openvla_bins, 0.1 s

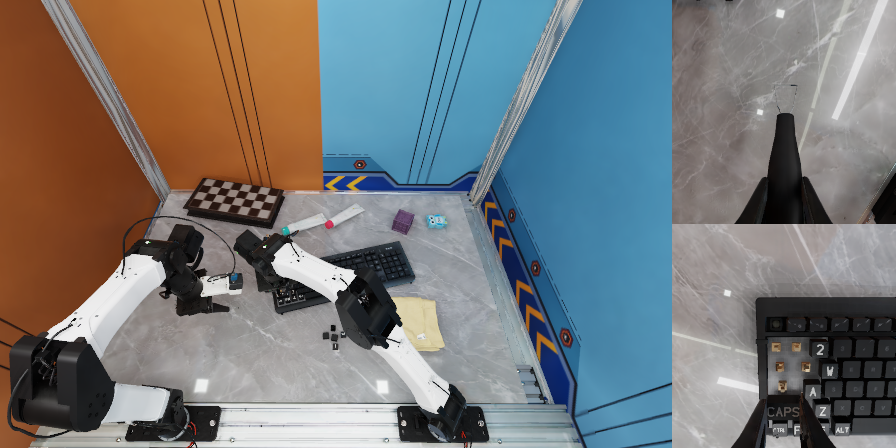R -163 169 928, -6 39 92, 97 -20 15, 24. L -319 204 813, 11 60 79, 23 76 -61, 23. Camera 885, 0 -64 -77

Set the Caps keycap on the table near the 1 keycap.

128 128 128 128 128 128 56 128 128 128 128 128 128 0
